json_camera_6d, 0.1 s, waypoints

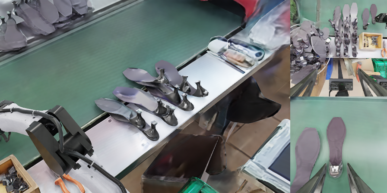R -502 101 1081, -48 18 86, 72 -48 50, 45. L -515 273 483, -34 38 86, 71 -49 50, 92. Camera 878, 1 -72 -69
{"right": {"position": [-0.502, 0.101, 1.081], "rotation": [-0.503, -0.858, -0.106, 0.719, -0.483, 0.500], "gripper": 0.045}, "left": {"position": [-0.515, 0.273, 0.483], "rotation": [-0.610, -0.786, 0.099, 0.714, -0.491, 0.499], "gripper": 0.092}}

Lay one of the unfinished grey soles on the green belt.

{"right": {"position": [-0.475, 0.066, 1.033], "rotation": [-0.496, -0.860, -0.119, 0.717, -0.483, 0.503], "gripper": 0.046}, "left": {"position": [-0.515, 0.273, 0.483], "rotation": [-0.610, -0.787, 0.098, 0.714, -0.491, 0.499], "gripper": 0.092}}
